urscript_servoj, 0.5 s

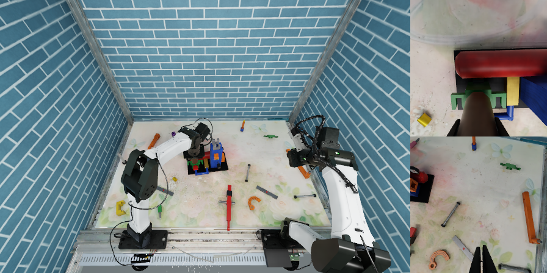R joints -15 62 68 -61 -17 -22, 275 -323 257, 60 14 -79, 23 -97 0, 0. L joints -34 111 91 -57 -11 -40, 365 96 114, 28 3 -96, 13 -99 0, 34. Camera -123 35 861, 64 0 -77, 0 -100 -1
servoj([-0.2578, 1.0798, 1.1860, -1.0609, -0.3034, -0.3918]) # right
rq_move(255) # right
servoj([-0.5902, 1.9457, 1.5951, -0.9998, -0.1882, -0.7011]) # left
rq_move(164) # left

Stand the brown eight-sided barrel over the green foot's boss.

servoj([-0.5909, 1.9506, 1.5791, -0.9799, -0.1873, -0.7037]) # left
rq_move(255) # left
